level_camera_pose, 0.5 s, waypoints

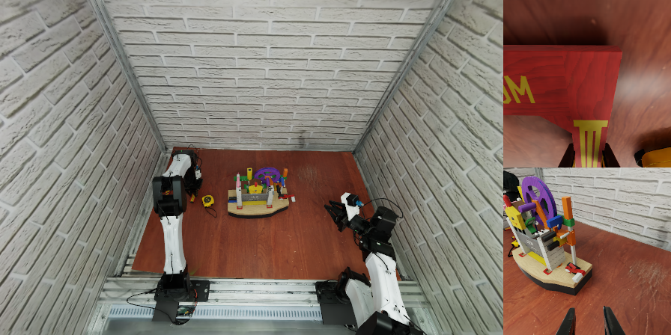R 316 705 370, -62 22 75, 77 0 63, 25. L -280 894 527, -1 98 -19, 99 -1 -10, 21. Camera 915, 1 79 62, 100 -2 0
R579676343438522575577500563025 L430724382499598481599499490021

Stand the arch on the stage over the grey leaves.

L435703384484598509581518444000
